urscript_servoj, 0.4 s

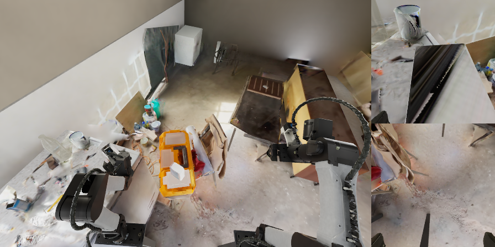R joints -13 77 98 -83 -6 -12, 278 -356 318, 48 -1 -88, 1 -100 1, 93. L joints 3 91 21 43 -44 -20, 333 444 97, 60 73 -32, 77 -63 1, 86. Camera -59 24 865, 66 3 -75, 5 -100 1
servoj([-0.2196, 1.3465, 1.7130, -1.4487, -0.0963, -0.2060]) # right
rq_move(0) # right
servoj([0.0464, 1.5933, 0.3697, 0.7564, -0.7754, -0.3455]) # left
rq_move(19) # left

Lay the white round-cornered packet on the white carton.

servoj([-0.0290, 1.1639, 0.3781, 0.5983, -0.7756, -0.3299]) # left
rq_move(1) # left
